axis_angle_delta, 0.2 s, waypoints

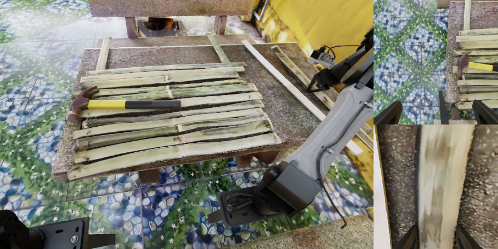R 348 -641 20, 23 6 -97, 25 -97 0, 50. L 279 307 299, 47 0 -88, 1 -100 0, 92. Camera -26 -19 458, 52 -17 -84, -18 -98 9

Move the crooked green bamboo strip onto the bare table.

right position: -0.3 0.2 -0.6; rotation: 0.56 -0.57 0.60 1.5; gripper: 1.3
left position: 0.0 0.0 0.0
